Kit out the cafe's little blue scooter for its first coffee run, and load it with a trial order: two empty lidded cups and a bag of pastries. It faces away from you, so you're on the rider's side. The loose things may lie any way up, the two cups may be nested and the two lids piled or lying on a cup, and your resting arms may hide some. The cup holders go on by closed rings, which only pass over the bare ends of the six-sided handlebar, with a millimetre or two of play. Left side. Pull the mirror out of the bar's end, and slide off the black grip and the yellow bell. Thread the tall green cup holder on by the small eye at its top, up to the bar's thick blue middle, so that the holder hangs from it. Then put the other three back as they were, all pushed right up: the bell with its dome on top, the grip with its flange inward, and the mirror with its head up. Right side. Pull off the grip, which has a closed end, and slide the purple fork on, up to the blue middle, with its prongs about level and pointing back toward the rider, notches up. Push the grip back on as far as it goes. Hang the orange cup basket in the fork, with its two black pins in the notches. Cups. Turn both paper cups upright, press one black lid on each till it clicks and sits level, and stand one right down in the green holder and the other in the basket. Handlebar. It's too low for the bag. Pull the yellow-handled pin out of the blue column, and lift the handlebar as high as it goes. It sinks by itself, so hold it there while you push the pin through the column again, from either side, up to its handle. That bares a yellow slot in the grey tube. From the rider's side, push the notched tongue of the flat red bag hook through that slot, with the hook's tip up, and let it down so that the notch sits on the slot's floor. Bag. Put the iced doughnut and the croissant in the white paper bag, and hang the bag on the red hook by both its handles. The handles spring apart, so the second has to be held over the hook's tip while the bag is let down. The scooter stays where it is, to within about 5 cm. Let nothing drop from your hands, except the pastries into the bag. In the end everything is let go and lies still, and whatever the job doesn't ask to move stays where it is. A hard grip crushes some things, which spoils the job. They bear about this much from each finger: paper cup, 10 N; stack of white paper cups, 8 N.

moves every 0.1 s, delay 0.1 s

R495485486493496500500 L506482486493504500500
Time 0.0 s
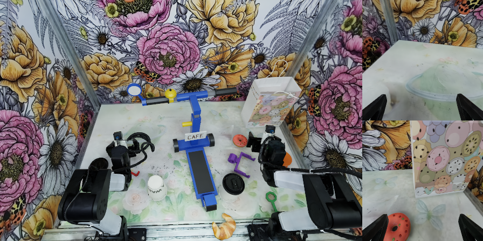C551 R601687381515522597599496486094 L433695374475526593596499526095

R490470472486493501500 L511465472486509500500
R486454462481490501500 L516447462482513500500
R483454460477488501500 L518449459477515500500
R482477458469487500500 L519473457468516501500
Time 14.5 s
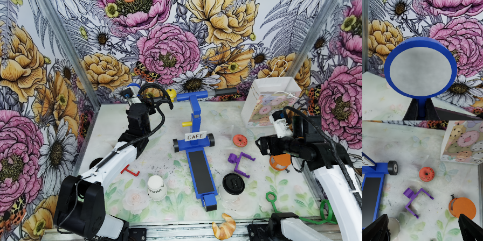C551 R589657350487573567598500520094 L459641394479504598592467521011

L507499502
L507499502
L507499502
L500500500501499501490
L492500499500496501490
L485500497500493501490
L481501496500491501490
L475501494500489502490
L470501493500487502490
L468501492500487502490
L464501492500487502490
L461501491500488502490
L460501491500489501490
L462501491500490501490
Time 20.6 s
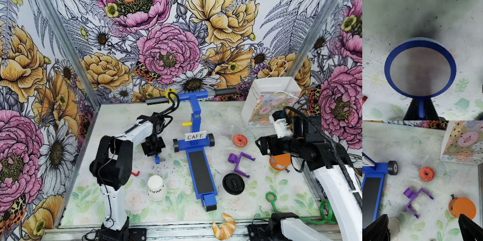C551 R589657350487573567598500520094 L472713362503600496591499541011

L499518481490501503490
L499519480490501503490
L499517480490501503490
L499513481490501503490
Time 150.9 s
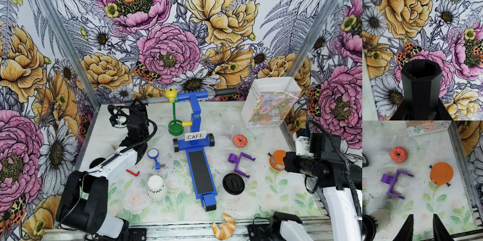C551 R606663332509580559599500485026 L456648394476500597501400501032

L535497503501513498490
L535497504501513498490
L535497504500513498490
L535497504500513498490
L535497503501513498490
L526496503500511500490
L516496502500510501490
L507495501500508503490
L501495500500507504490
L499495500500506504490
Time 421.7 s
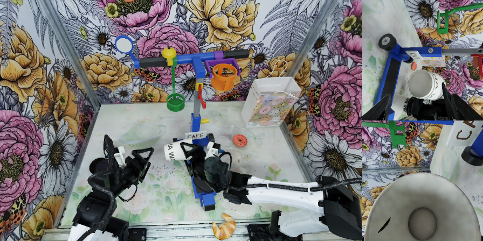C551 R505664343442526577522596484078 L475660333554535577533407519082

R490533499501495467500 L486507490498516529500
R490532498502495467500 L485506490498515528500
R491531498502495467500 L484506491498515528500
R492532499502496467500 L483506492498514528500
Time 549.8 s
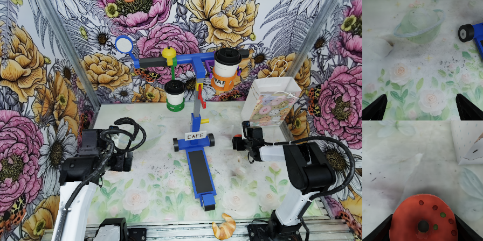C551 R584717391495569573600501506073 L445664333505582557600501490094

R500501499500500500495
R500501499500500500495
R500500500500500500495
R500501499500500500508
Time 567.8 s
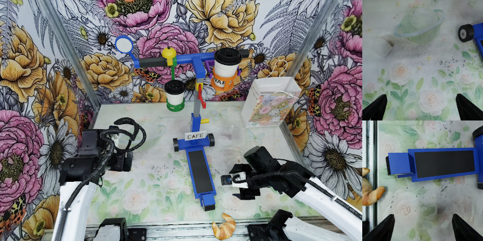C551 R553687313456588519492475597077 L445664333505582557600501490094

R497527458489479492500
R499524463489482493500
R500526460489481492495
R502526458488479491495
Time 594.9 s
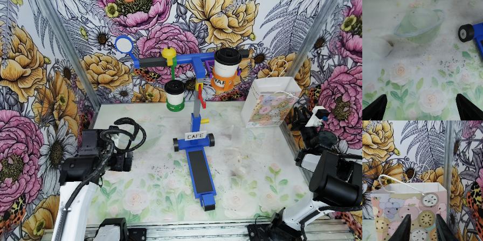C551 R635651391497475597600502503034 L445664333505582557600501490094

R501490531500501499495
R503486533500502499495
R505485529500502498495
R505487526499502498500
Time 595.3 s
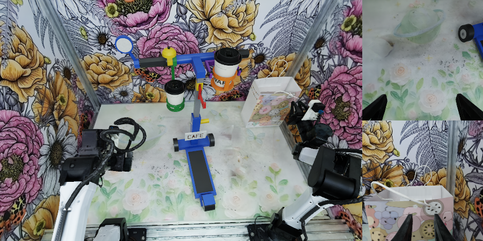C551 R633648400496474596600503504028 L445664333505582557600501490094

R505487520499502498495
R504486515499502498495
R503484512499502498495
R503483512499501498495
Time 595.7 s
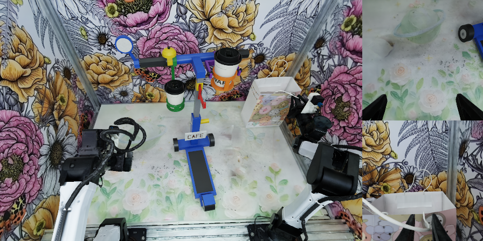C551 R634645405497474597600503504022 L445664333505582557600501490094

R503481513499501498495
R503480513
R503481515
R502483516
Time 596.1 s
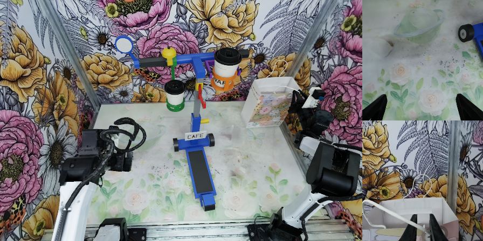C551 R634640409497474597600503504017 L445664333505582557600501490094

R503485518
R502485518
R503488513
R503491507500502497500
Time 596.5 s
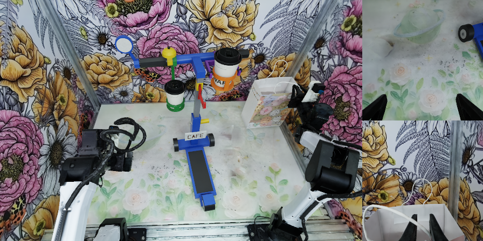C551 R634637414497475597600504504017 L445664333505582557600501490094

R503493503500502497500
R502492502501501497500
R501492502501501497500
R501492502501501497500
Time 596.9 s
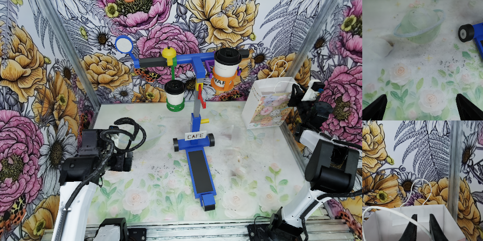C551 R634637414498476597600503503017 L445664333505582557600501490094

R501492502
R501494501
R500496500
hold
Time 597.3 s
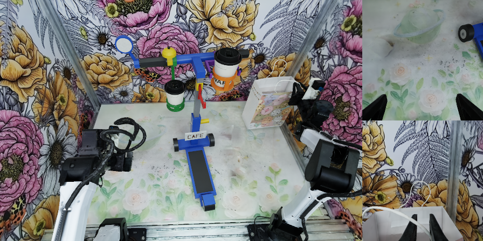C551 R635636415498475597600501502017 L445664333505582557600501490094

hold
R500499500500500500494
R500499500500500500494
R500499500500499501492
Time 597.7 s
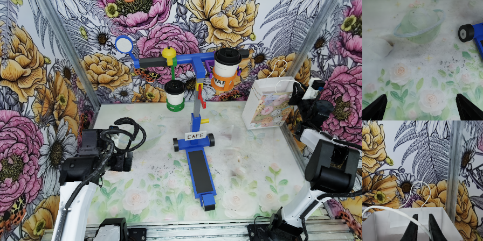C551 R635635415498475597600500502013 L445664333505582557600501490094

R499500500500499501493
R499501500500499501494
R499501500500499502495
R499502500500499502495
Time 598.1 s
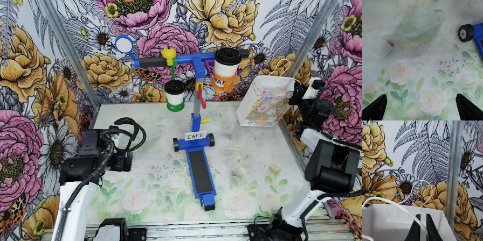C551 R635635415498475597600500502009 L445664333505582557600501490094

R499501500500499502495
R499501500500499501504
hold
hold
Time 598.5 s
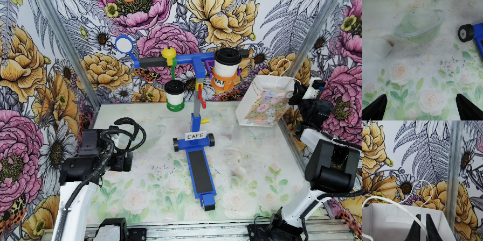C551 R635635415498474597600501502008 L445664333505582557600501490094

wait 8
R500500501
R500499502
R500497503
R500495505
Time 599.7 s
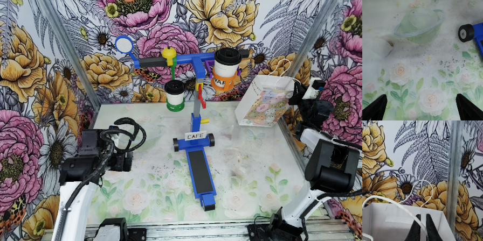C551 R635635415498474597600501502008 L445664333505582557600501490094

R500492507
R498490506
R497488504498500500500
R494486499496501501500
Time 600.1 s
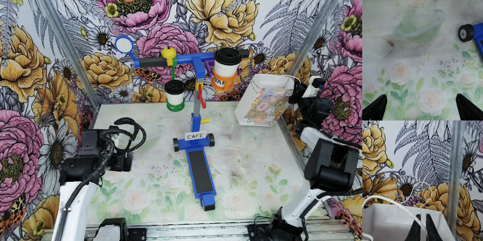C551 R634634416497474597600501503008 L445664333505582557600501490094

R491483495495501500500
R486476486494502500500
R483468479495503499500
R480464470494503498500
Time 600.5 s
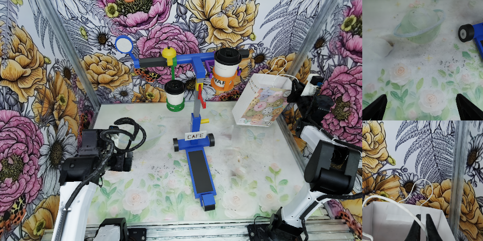C551 R630632415496481598600504504008 L445664333505582557600501490094

R479467464492504498500
R479475461490505498500
R479482460488505498500
R484491466488505498500
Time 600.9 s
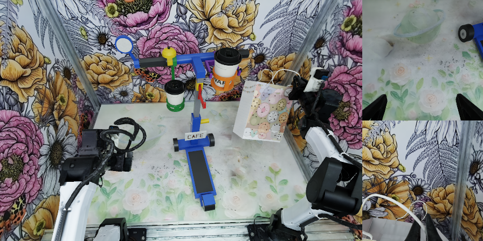C551 R622620405496486599600503504008 L445664333505582557600501490094

R485495466487505498500
R485496465487505498500
R484495465487505498500
R482488461489505498500
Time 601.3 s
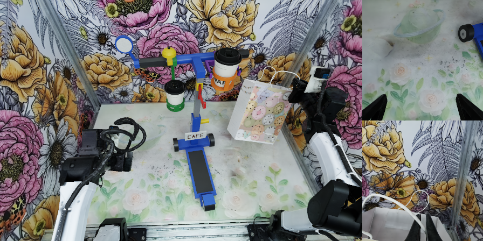C551 R616618396498498600600504503008 L445664333505582557600501490094

R481484459490504497500
R483480460491504496500
R482478458492503496500
R481480457491502496500
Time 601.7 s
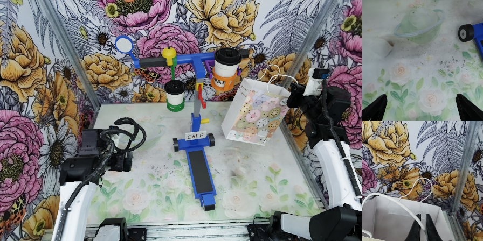C551 R609615386498508600600504501008 L445664333505582557600501490094

R482484460492502496500
R482486459492501496500
R481488457492500496500
R484489461492500496500
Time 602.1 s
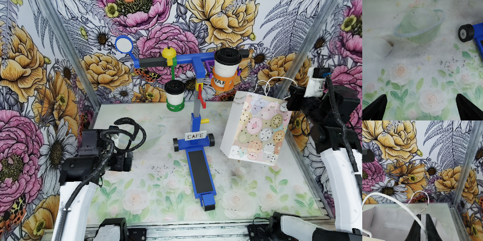C551 R601611376496516599600504503008 L445664333505582557600501490094

R482488459493499496500
R480489458493498496500
R483492462495498496500
R482492460495496496500
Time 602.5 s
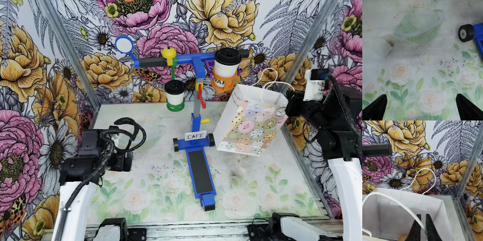C551 R593608366491523597600503508008 L445664333505582557600501490094

R481493459495494496500
R483493465497495496500
R481493463498493496500
R479494462498492496500
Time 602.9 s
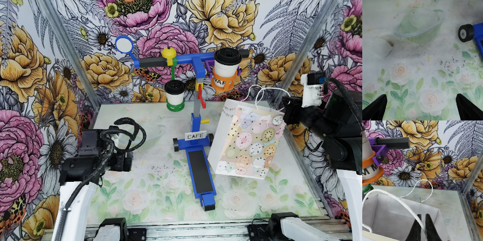C551 R586608357484529594599503516007 L445664333505582557600501490094

R485493469498494496500
R484492468499492497500
R483493467500491497500
R476494463500487497500
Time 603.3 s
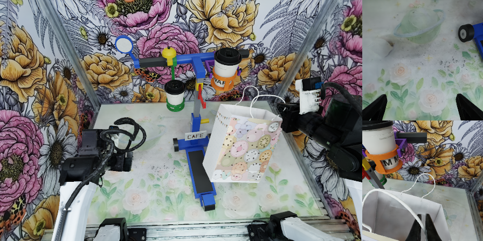C551 R578608349474533591596503527007 L445664333505582557600501490094

R475492461501486497500
R477490463501486498500
R478491466501486498500
R489493476502492498500
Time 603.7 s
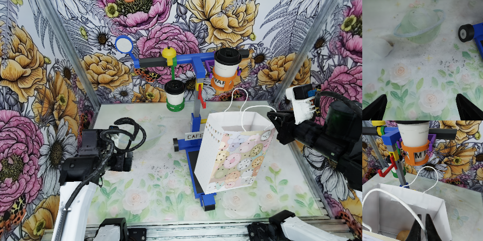C551 R566606338457534584589502545007 L445664333505582557600501490094

R491494479502493499500
R493493482502494499500
R495492483503495500500
R496490485503495500500
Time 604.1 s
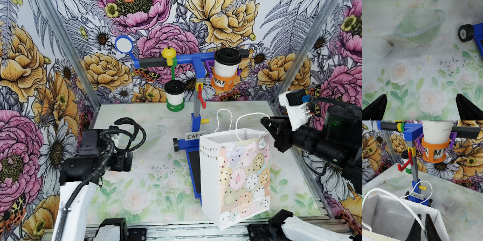C551 R561607334450536579585502553007 L445664333505582557600501490094

R497491486503496500500
R497491487503496500500
R501490488504497501500
R503491490503499501500
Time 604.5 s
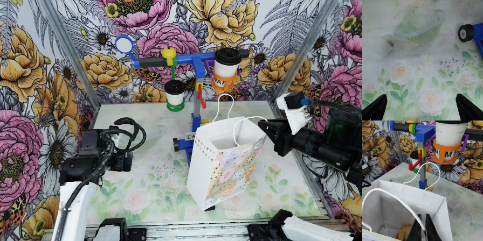C551 R558605330444535575581501559007 L445664333505582557600501490094

R502491490503498501500
R499491489503497501500
R502490490504498501500
R502491490503498501500
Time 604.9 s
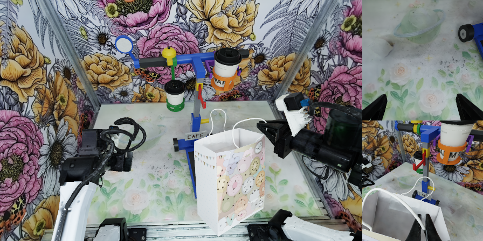C551 R556605328441535573578501562007 L445664333505582557600501490094

R502491491503499501500
R503491492503499501500
R505492494503500501500
R507493496503501501500
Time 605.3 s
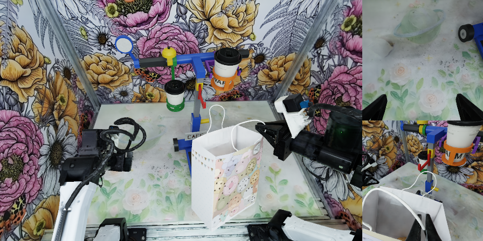C551 R555605327440535572577501564007 L445664333505582557600501490094

R507493496503501501500
R506493496503501501500
R507493496503501501500
R506493497503501501500
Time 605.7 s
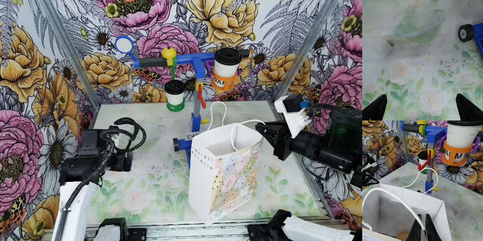C551 R555605327440535572577501564007 L445664333505582557600501490094

R504495498
R502496499
R502497499
R501498500
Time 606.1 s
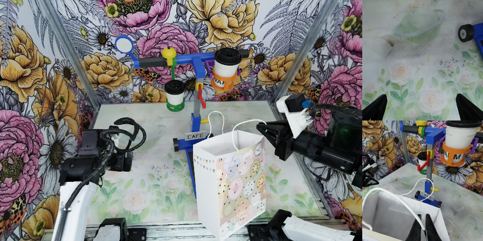C551 R556604326440533572577501564007 L445664333505582557600501490094

hold
hold
hold
hold
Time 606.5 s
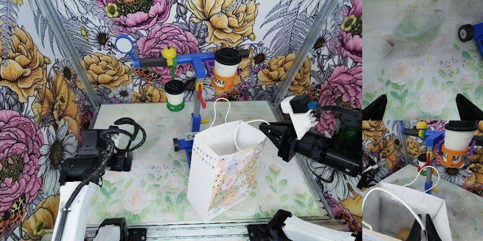C551 R557603326439532573577501564007 L445664333505582557600501490094

hold
hold
hold
hold
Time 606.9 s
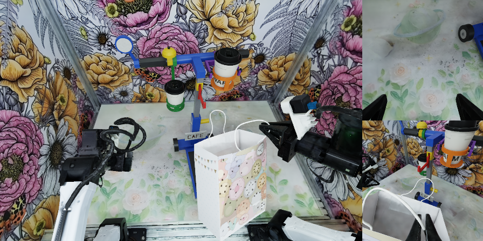C551 R557603326439532573577501564007 L445664333505582557600501490094

hold
hold
hold
hold
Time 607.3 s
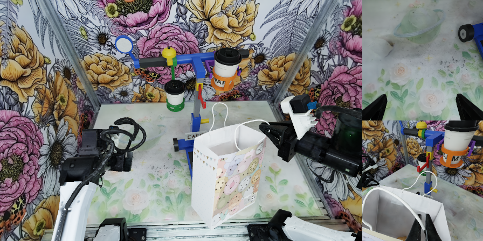C551 R557603326440532573577501564007 L445664333505582557600501490094

hold
hold
hold
hold
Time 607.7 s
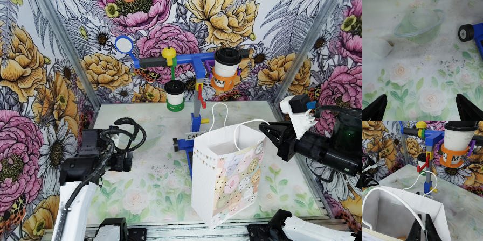C551 R557603326440532573577501563007 L445664333505582557600501490094

hold
hold
hold
hold
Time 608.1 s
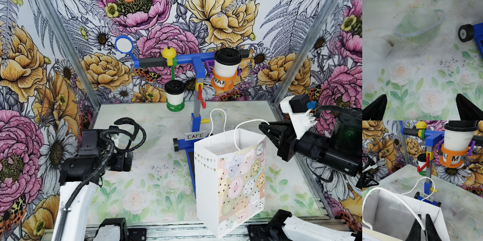C551 R557603326440532573577501563007 L445664333505582557600501490094

hold
hold
hold
hold
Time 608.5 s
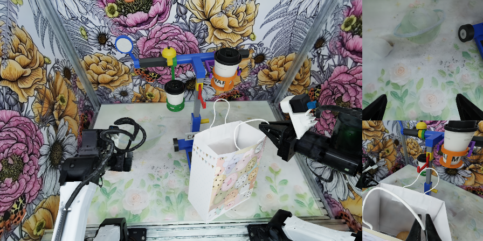C551 R557603326440532573577501563007 L445664333505582557600501490094

hold
hold
hold
hold
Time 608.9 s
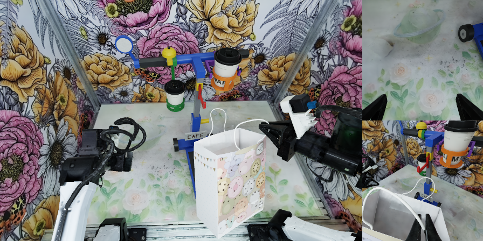C551 R557603326440532573577501563007 L445664333505582557600501490094

hold
hold
hold
hold
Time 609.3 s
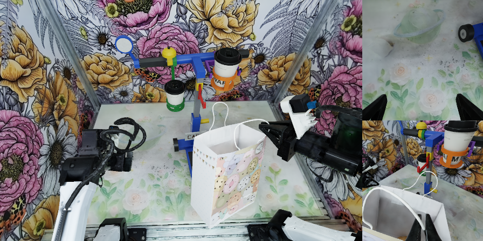C551 R557603326440532573577501563007 L445664333505582557600501490094

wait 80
R499499499
R499498498
R498496498500499500500
R496493497
R494489496501497500500
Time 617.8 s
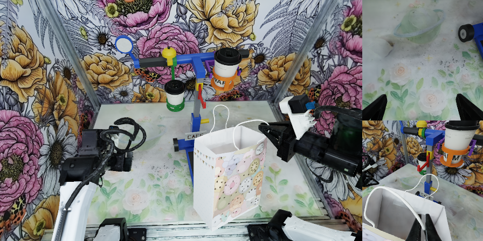C551 R556603326440533572577500564007 L445664333505582557600501490094

R493486495501497501500
R494485496501497501500
R493485496501497501500
R491486499500497501500
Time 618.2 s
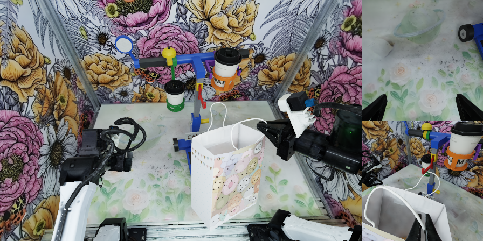C551 R554600325437533570574500567007 L445664333505582557600501490094

R489487501500497501500
R489489503500497501500
R488491504500497501500
R489494505501497501500
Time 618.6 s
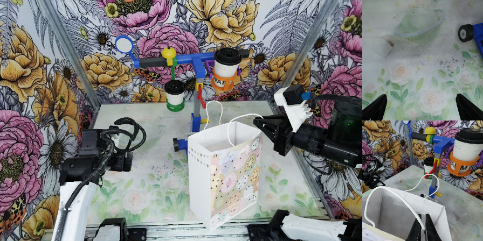C551 R550597327436533569573500568007 L445664333505582557600501490094

R489495506501497501500
R489499508501497501500
R489500510502497502500
R491500509503498503500
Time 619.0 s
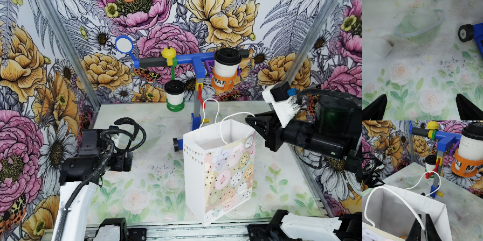C551 R547600330436537567572500569007 L445664333505582557600501490094

R491500509503498503500
R493495505504498504500
R495492503505498504500
R496493502505498504500
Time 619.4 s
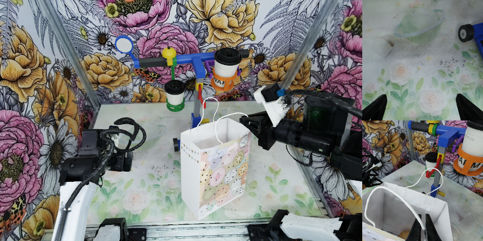C551 R545604332435538566572501570007 L445664333505582557600501490094

R497493502505499504500
R497495502504499503500
R497495502504499503500
R497495502504499503500
